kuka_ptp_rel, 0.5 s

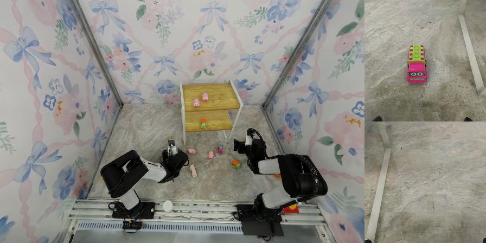R joints 0 90 20 43 -2 1, 377 -298 62, 89 4 -45, 3 -100 -3, 93. L joints -51 94 28 26 -48 -34, 308 132 59, 89 10 -45, 11 -99 1, 67. Camera -127 61 869, 63 2 -78, 2 -100 -1

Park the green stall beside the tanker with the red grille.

L: PTP_REL {A1 -0.07, A2 0.40, A3 0.03, A4 0.55, A5 -0.55, A6 0.24}
L: GRIP(66.6)
